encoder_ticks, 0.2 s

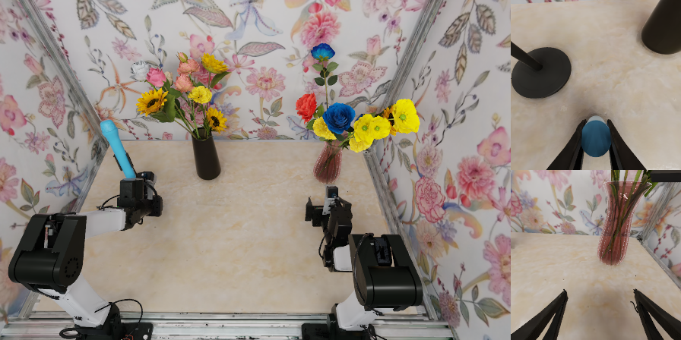R joints 0 90 18 57 0 -3, 385 -307 96, 96 -1 -27, 1 -100 5, 93. L joints -3 98 45 7 1 0, 419 279 38, 70 -5 -72, -8 -100 0, 28. Camera -136 -82 870, 65 1 -76, 0 -100 0
2049,3074,2250,2696,2050,2016,93,2009,3160,2556,2131,2063,2053,28

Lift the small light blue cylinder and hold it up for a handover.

2049,3074,2250,2696,2050,2016,93,2007,3152,2558,2118,2059,2054,0
